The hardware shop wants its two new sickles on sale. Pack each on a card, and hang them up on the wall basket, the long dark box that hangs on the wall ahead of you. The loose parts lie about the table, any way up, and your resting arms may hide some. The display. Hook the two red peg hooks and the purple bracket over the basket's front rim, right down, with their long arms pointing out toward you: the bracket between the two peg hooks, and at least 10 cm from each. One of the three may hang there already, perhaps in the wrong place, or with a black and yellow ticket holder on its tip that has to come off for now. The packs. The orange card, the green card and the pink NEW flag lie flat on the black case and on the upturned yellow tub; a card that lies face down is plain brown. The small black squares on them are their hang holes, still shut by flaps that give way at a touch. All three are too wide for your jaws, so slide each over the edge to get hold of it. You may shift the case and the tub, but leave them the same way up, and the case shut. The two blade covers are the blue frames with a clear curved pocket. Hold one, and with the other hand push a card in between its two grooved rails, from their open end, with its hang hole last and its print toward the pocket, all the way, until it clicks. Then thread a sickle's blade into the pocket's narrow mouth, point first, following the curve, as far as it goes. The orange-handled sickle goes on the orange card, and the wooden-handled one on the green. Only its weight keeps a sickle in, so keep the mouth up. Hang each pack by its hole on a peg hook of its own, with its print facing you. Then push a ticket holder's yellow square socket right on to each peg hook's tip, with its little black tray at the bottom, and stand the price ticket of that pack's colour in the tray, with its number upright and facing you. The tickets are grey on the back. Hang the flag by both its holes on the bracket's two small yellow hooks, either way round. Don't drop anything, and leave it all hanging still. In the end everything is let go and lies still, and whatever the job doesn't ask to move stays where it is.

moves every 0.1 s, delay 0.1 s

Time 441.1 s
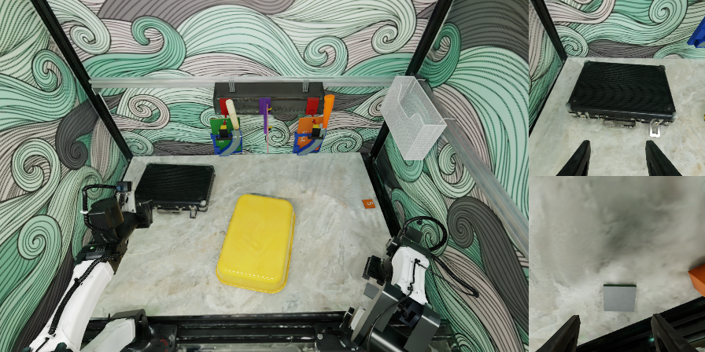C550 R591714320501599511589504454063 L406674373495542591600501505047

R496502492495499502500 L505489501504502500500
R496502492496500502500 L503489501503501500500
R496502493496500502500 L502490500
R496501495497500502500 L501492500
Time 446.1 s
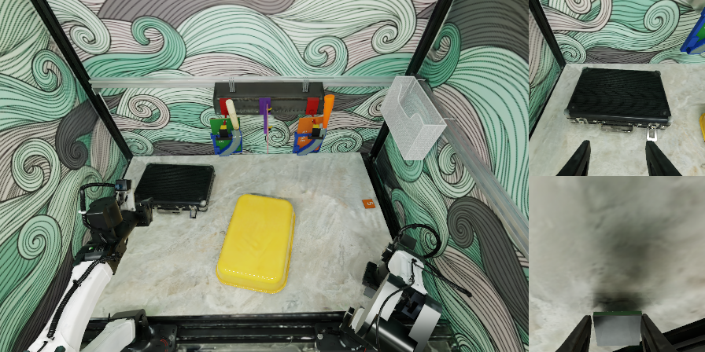C550 R591720319500600510587505451042 L407671373497539592600501503047

R499483495
R497493493
R499494496
R501494498
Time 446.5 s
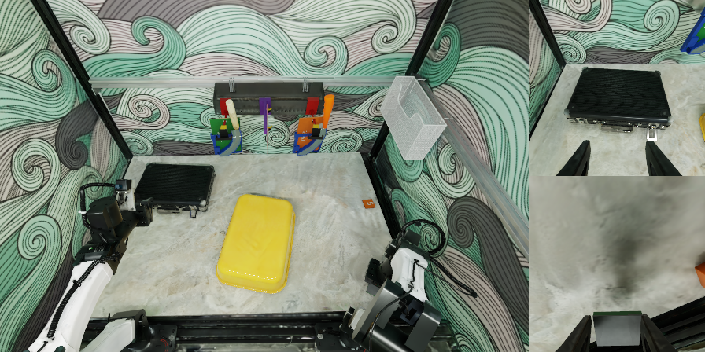C550 R590717318499600508587505451042 L407671373497539592600501503047

R502494499
R502494501
R502495502
R501497501
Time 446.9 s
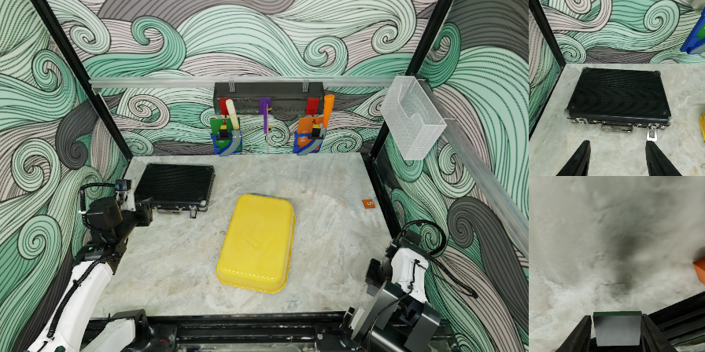C550 R590716317499600508587505451042 L407671373497539592600501503047

hold
hold
hold
hold
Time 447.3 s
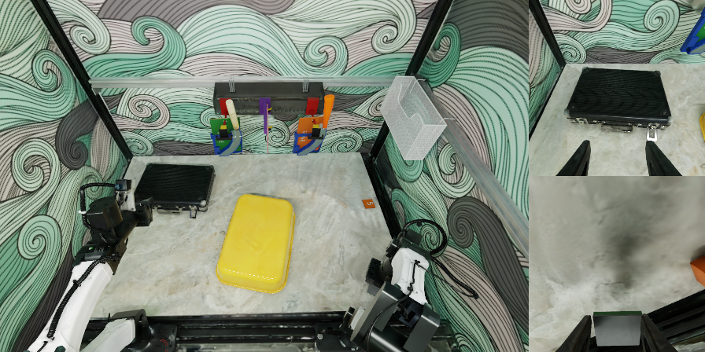C550 R590716317499600508587504451042 L407671373497539592600501503047

R500492528511499500490 L520496510500506490500
R500484555522498500490 L539492520499512480500
R498475577531497501490 L555488526497516471500
R493469587536497504490 L561482529497517466500
R486464586537496508490 L563478525495517464505
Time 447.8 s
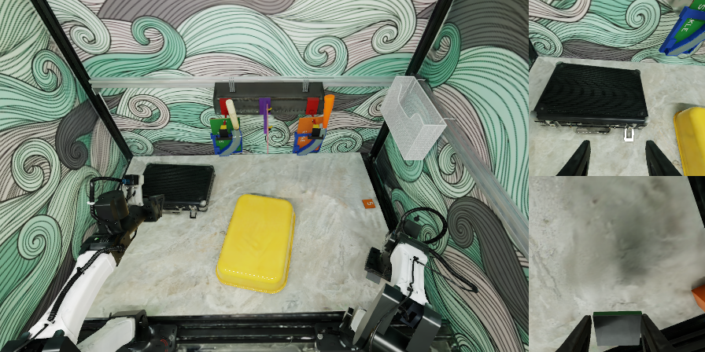C550 R590710333500596529589513457042 L420670379517543589598480491047

R480459585537495511490 L564478522493517464505
R472455582536491512490 L565480518490518465500
R466452580536488513490 L566482515488518465500
R459453579536485514490 L565484511485518466500
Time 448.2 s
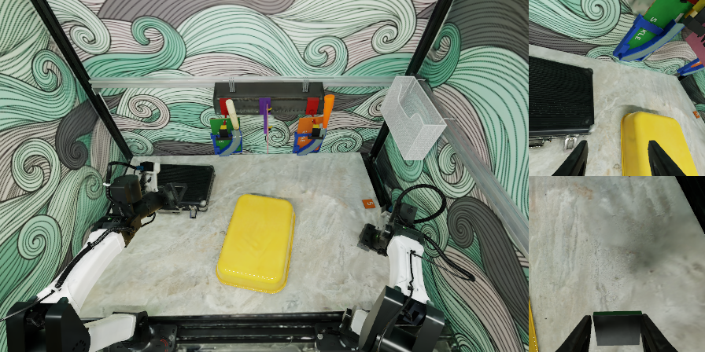C550 R583699355489581558591532472042 L439666385545541579583448480052

R455455578537483514490 L565485508483518467500
R449457576537481514490 L564486504481519469505
R446456574539479513490 L563486502479519471505
R438455563538476513490 L562489498477520473500
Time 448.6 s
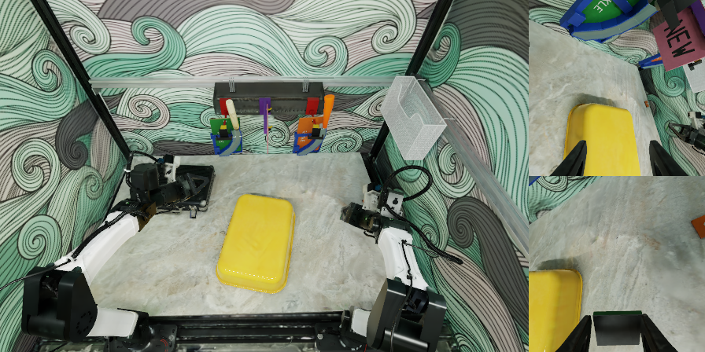C550 R571691373472561574589546496042 L455664387567537564562425479055

R431456552538474514490 L560490495476520474500
R424456535536471514490 L558493491474521476500
R422456523535469514490 L556495488472521478500
R421456507534468513490 L554495486471522481505
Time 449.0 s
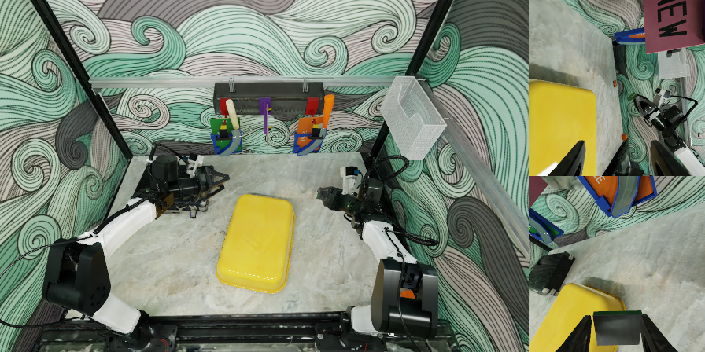C550 R548682390443529577577552537042 L475663386587531538536407493056

R421457495533467513490 L553496483471523482505
R422461480531466512490 L550498480470523485500
R425464470531465512490 L547502478469524487500
R429469456530464511490 L532500484477517491500
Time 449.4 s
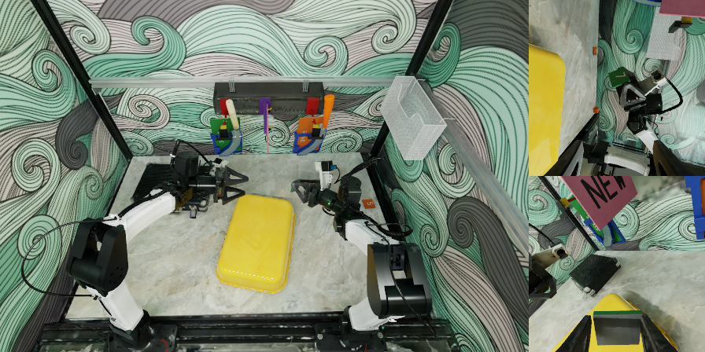C550 R526674390421505562557547568042 L489663382596524514523403511061

R433473447529463510490 L517499490486511494500
R456479457522473507490 L506497495493505497500
R478484471516484505490 L503496499497503498500
R494491484509493503490 L502498501498502498500
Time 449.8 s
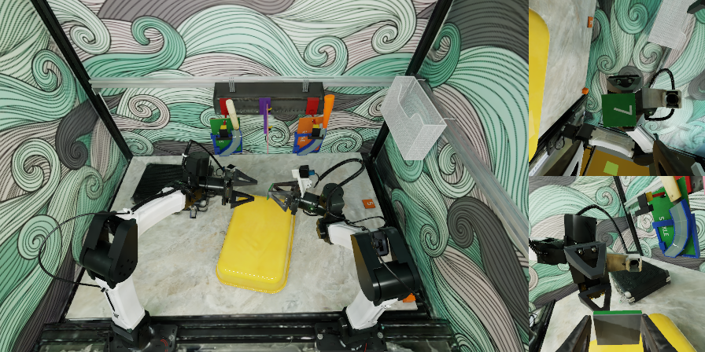C550 R506668379406487533527532591042 L494664379598520500519405523061

R499498490505496502490 L502498501
R499502493502497501490 L502500502
R499504494 L502502502
R500505496 L501502502
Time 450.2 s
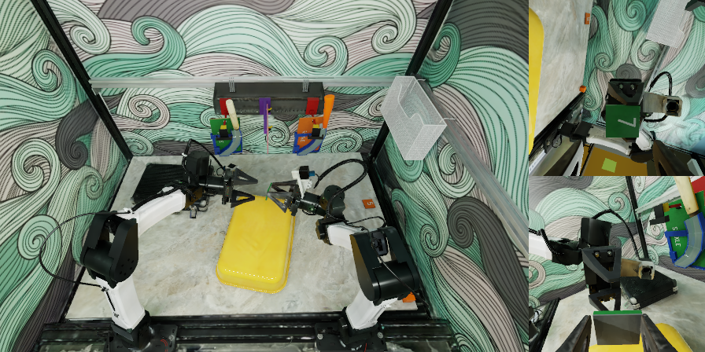C550 R505665377405483528523527594042 L495663379598518499518405524061

R500504498
hold
hold
hold
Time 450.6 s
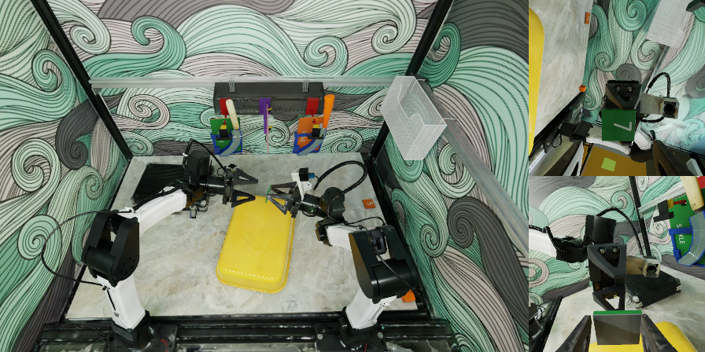C550 R505666376405483527521527594042 L495663380598518498518405524061

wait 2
L505500496
L509499491500499498500
L513499490
L514501490
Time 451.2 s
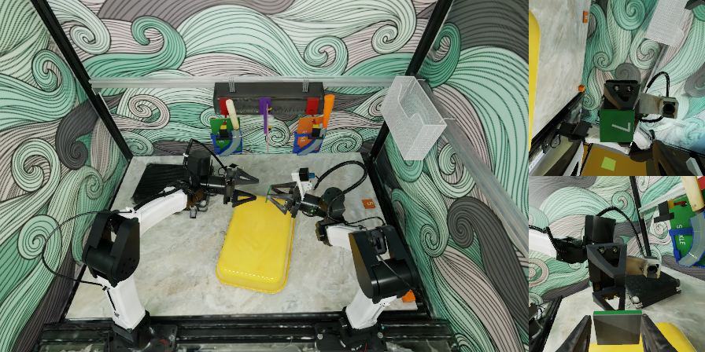C550 R505666376405483527521527594042 L497663378599517498517404524061

L513500494
L512501497
L507503499
L507504499
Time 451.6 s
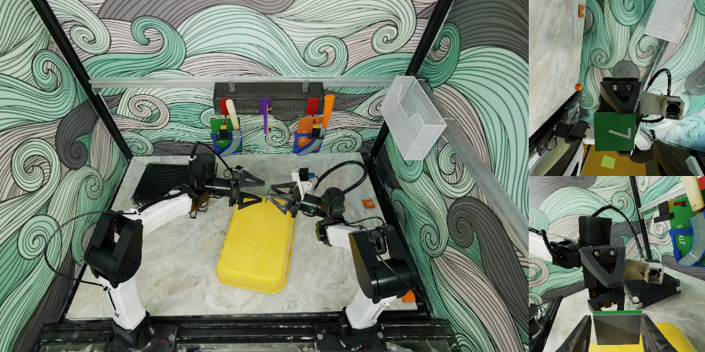C550 R505666376405483527521527594042 L501662376599516497516404524061

L507506500
L508507500
L510507500
L510507501
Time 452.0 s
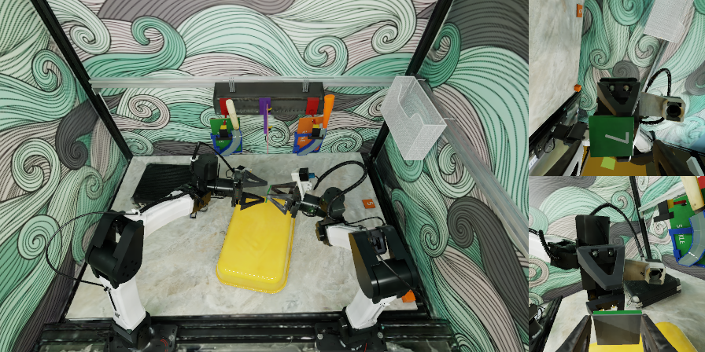C550 R505666376405483527522527594042 L503662376599516497516404524061

L510506501
L507504502
L504502502
L502500503
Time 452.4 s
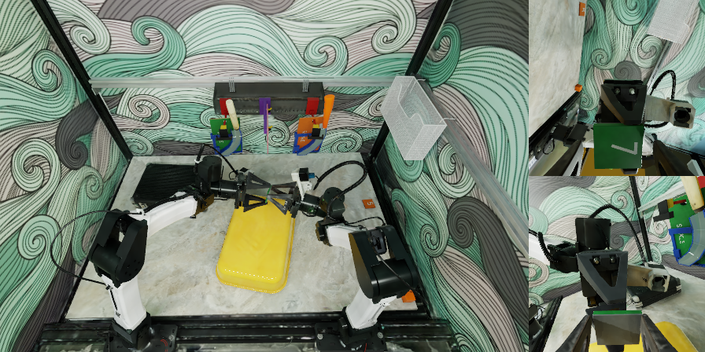C550 R505666376405483527522527594042 L505664376599516497516405525061

L502500503
L502500502
L502500502
L502501502
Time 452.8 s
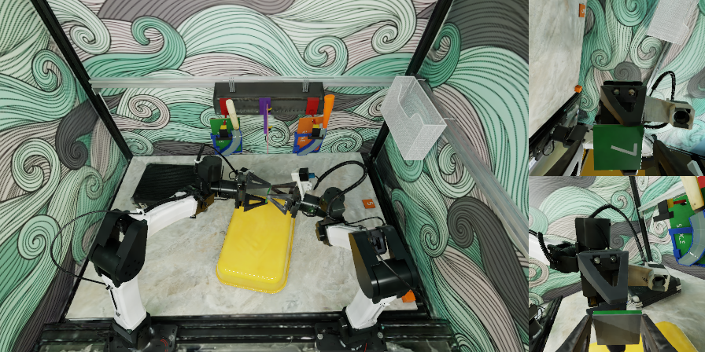C550 R505666376405483527522527594042 L505664376599516498516404525061

hold
hold
hold
hold
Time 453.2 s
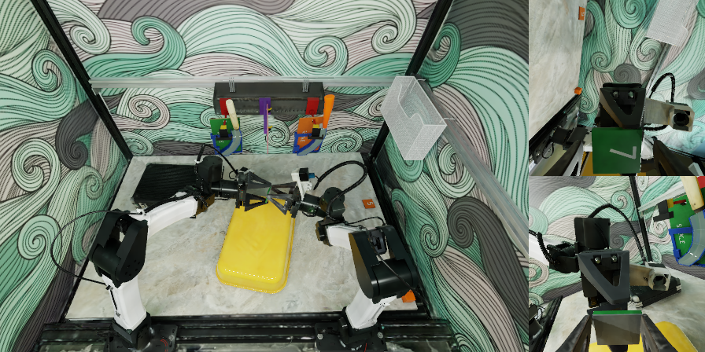C550 R505666376405483527522527594042 L505664377599517500516404524061

hold
L500501499500500500460
L500501499500500500460
L500501500500500500460
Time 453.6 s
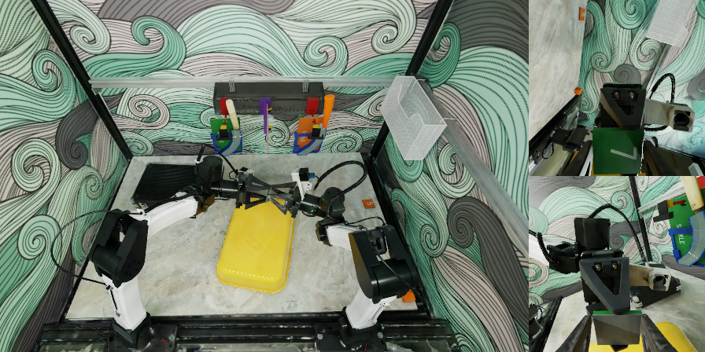C550 R505666376405483527522527594042 L505664377599517500516404525042

L500500499500500500460
L500500499500500500460
L500500499500500500460
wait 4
R500500500500500500522
R500500500500500500522
